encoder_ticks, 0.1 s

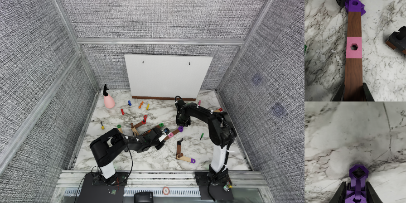R joints 23 114 78 -51 1 31, 350 -163 24, 7 0 -100, -15 -99 -1, 30. L joints -53 100 38 16 2 3, 235 -20 19, 38 -58 -72, -84 -54 0, 25. Camera -124 59 886, 64 0 -77, 0 -100 0
2305,3343,2939,1467,2062,2402,30,1450,3181,2483,2226,2076,2079,25

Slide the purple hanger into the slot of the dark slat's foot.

2306,3342,2944,1462,2061,2401,30,1453,3193,2483,2234,2068,2071,0
